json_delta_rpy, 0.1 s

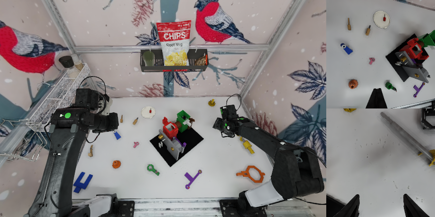R 391 -294 97, 50 -17 -85, -49 -86 -12, 64. L 288 271 300, 49 -22 -84, 0 -97 25, 0. Camera -51 62 798, 65 0 -76, -1 -100 -1

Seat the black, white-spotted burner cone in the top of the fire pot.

{"right": {"position": {"x": 6.0, "y": -10.9, "z": -0.7}, "rotation": {"roll": -0.1, "pitch": 0.5, "yaw": -3.3}, "grip": 0.79}}
